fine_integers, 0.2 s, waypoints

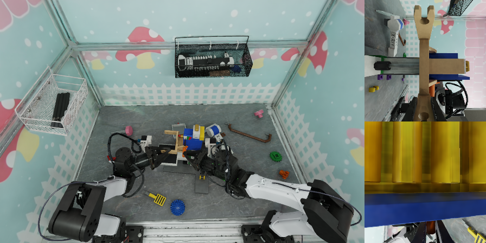R 260 24 209, 56 80 -21, -2 -24 -97, 14. L 286 105 192, 41 -91 -2, -1 -2 100, 20. Camera -121 48 892, 63 -1 -77, -1 -100 0
26013,2414,20941,-17599,4395,-5188,1398,28574,10528,19245,15672,3173,3425,2046

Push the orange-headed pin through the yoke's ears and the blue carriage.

26168,2300,20912,-17590,4492,-5260,2797,28575,10528,19336,15649,3099,3498,3134
